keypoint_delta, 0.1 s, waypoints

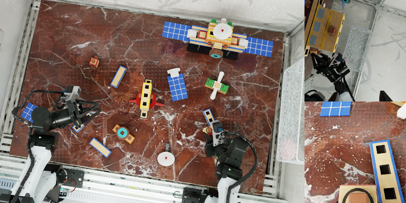R 226 1300 99, -30 67 68, 95 13 30, 31. L -196 1124 176, 95 5 30, -6 -95 32, 39. Camera 1361, 0 98 17, 100 0 0

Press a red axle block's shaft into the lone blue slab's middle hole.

R510499509524466537465453521 L500500500500500500500500501
